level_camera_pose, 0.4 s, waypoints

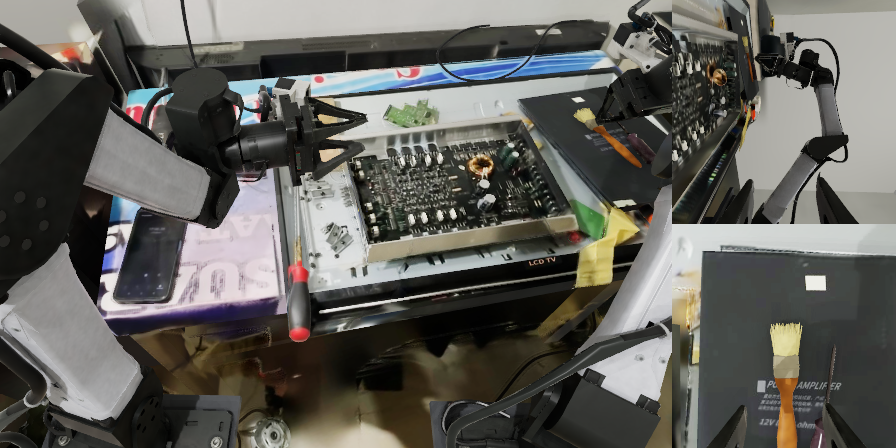R 461 476 552, -13 93 34, 96 4 27, 52. L 22 378 405, 98 1 21, 1 -100 1, 42. Camera 554, 0 82 58, 100 1 0
R615619388487593534596504527052 L505594351598501521501400501042

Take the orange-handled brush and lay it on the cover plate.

R617607385487591539596501528060 L505594352597501524501400502042
